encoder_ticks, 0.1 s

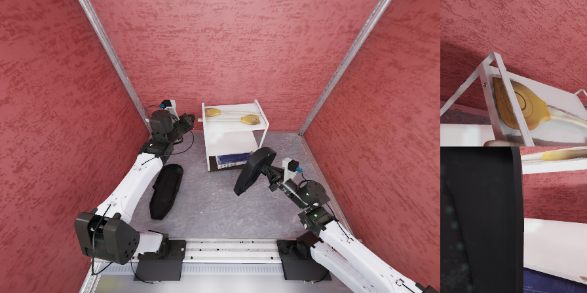R joints 24 43 20 26 -14 9, 267 -138 283, 78 62 5, 62 -77 -14, 4. L joints -10 83 77 -3 14 -40, 457 181 391, 90 -41 -15, -21 -72 66, 0. Camera -52 59 797, 64 -1 -77, 0 -100 1
2325,2536,2275,2344,1886,2153,4,1930,2988,2924,2013,2206,1592,0

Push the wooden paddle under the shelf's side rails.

2323,2510,2274,2420,1901,2135,0,1959,3035,2845,2221,2262,1195,0
